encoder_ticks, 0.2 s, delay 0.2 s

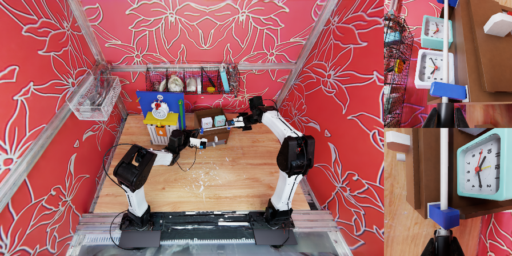R joints 6 111 98 -48 -24 -95, 468 -193 175, 40 44 -80, 84 16 51, 17. L joints -29 103 47 46 11 81, 424 36 173, 76 -63 -17, -24 -3 -97, 18. Camera -153 63 862, 66 0 -75, -1 -100 -1
2116,3310,3162,1502,1770,965,17,1720,3223,2581,2577,2171,2970,18

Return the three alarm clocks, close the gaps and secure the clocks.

2129,3320,3177,1487,1756,959,0,1712,3229,2589,2574,2168,2964,0
